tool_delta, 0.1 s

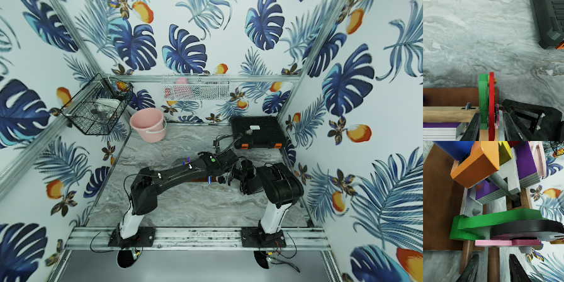R 59 751 405, -78 31 55, 0 -87 49, 35. L 27 665 401, -1 73 68, 100 -2 3, 26. Camera 808, 0 78 63, 100 0 0

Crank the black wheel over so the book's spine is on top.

R499499500500499500499 L491500507500498503499
